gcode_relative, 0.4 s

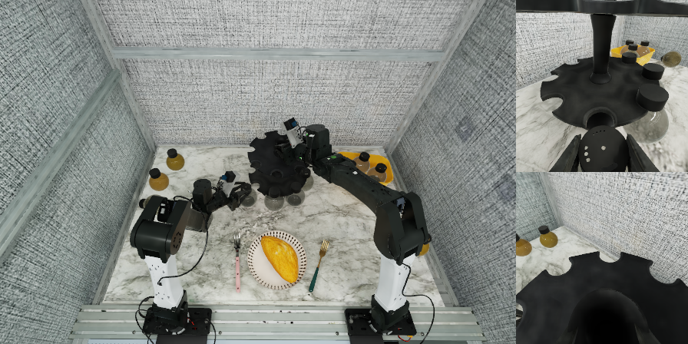R 518 -17 252, 69 61 -39, 66 -75 -1, 38. L 420 112 124, 57 -80 -17, -81 -59 5, 41. Camera -126 66 888, 63 0 -77, 0 -100 0

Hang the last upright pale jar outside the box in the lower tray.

T1 G91 G1 X0.0 Y0.0 Z0.0 A0.0 B0.0 C0.0 S31.6
T2 G91 G1 X1.9 Y-3.4 Z0.1 A0.0 B0.0 C0.0 S35.3
